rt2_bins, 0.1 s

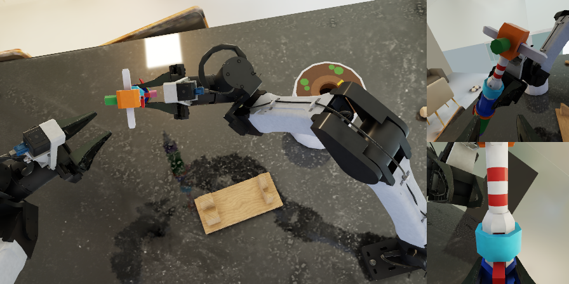R 378 113 269, 3 96 26, 84 -17 52, 30. L 315 180 305, 41 -91 0, -89 -39 -25, 41. Camera 5 8 844, 39 -2 -92, -24 -97 -8

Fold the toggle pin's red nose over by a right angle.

0 123 133 125 125 140 142 255 128 128 128 128 128 128 144
